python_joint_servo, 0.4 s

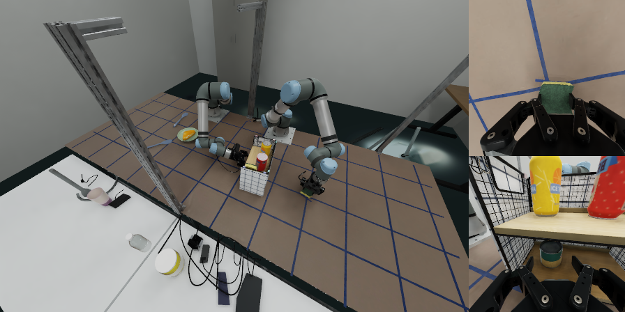R joints 115 -36 84 -157 -22 -72, 498 283 75, -29 90 -34, 95 31 1, 85. L joints -49 -122 -96 -51 90 53, 542 707 43, 0 0 -100, -19 -98 0, 59. Camera 1221 500 955, -60 -30 -74, -45 89 1
right.servo_j([2.006, -0.622, 1.473, -2.738, -0.386, -1.263])
right.gripper.move(0.085)
left.servo_j([-0.855, -2.129, -1.669, -0.899, 1.575, 0.919])
left.gripper.move(0.059)

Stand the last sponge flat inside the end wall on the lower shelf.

left.servo_j([-0.856, -1.975, -1.727, -0.900, 1.490, 0.701])
left.gripper.move(0.019)
